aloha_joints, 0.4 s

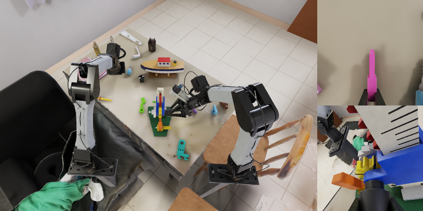R joints 24 106 56 -21 -64 -39, 252 -31 91, -24 88 -41, 89 2 -46, 36. L joints -4 133 100 -27 -7 -12, 560 287 21, 50 8 -86, 16 -99 0, 9. Camera -189 0 857, 53 3 -85, 5 -100 -1
[-0.075, 2.330, 1.748, -0.466, -0.119, -0.201, 0.10, 0.422, 1.842, 0.979, -0.371, -1.121, -0.674, 0.39]

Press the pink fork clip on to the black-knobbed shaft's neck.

[-0.091, 2.283, 1.794, -0.565, -0.132, -0.221, 0.00, 0.422, 1.842, 0.979, -0.371, -1.121, -0.674, 0.00]
